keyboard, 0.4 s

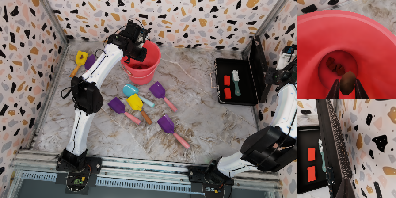R 558 629 449, 36 70 61, 93 -21 -31, 0. L -21 720 625, 37 82 44, 86 -13 -49, 19. Camera 891, 1 89 46, 100 -2 0

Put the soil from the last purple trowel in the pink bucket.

R> d2 f1 L> d2 f64 w3 k3 j2 x4
